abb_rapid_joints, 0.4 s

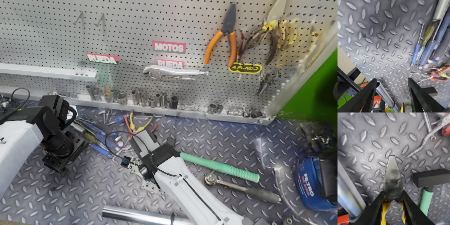R joints 43 112 84 -54 0 -36, 289 37 69, 9 8 -99, 98 -21 7, 37. L joints 12 98 78 -71 0 -59, 297 296 122, -2 0 -100, 95 -32 -2, 65. Camera 131 -21 724, 54 7 -84, 13 -99 0
T_ROB_R: MoveAbsJ [42.6,112.4,83.8,-54.5,0.0,-35.5], vmax, fine, tool0;
T_ROB_R: g_MoveTo 37.5;
T_ROB_L: MoveAbsJ [12.4,98.0,78.4,-71.1,-0.1,-59.2], vmax, fine, tool0;
T_ROB_L: g_MoveTo 65.3;

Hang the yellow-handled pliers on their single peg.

T_ROB_R: MoveAbsJ [36.0,99.7,80.8,-50.9,-0.4,-34.6], vmax, fine, tool0;
T_ROB_R: g_MoveTo 0.0;
T_ROB_L: g_MoveTo 65.6;
